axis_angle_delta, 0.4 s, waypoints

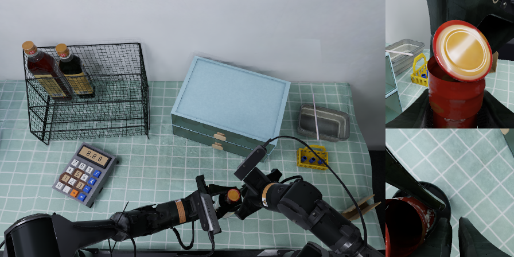R 169 -139 216, 30 25 -92, 72 -69 4, 7. L 155 -112 206, 29 -94 -16, -96 -28 -3, 30. Camera -1 1 937, 43 -1 -90, 0 -100 1

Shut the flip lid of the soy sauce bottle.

right position: 0.8 2.2 5.2; rotation: 0.83 -0.54 0.10 11.5; gripper: 0.8
left position: 0.7 0.1 0.0; rotation: -0.01 0.59 0.81 2.0; gripper: 0.0
